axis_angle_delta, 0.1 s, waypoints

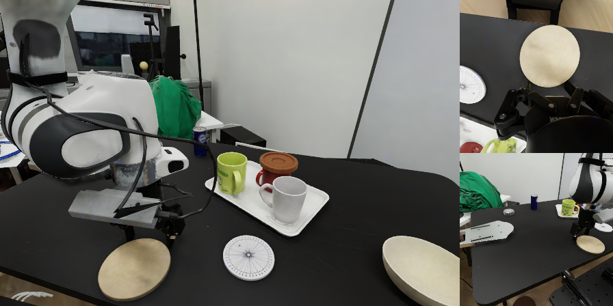R 346 -34 3, 0 0 -100, -3 100 0, 88. Camera 33 -261 392, 89 17 -43, 20 -98 3

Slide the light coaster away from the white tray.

position: -3.0 -0.4 0.2; rotation: 0.06 -0.91 -0.41 0.6; gripper: 8.8
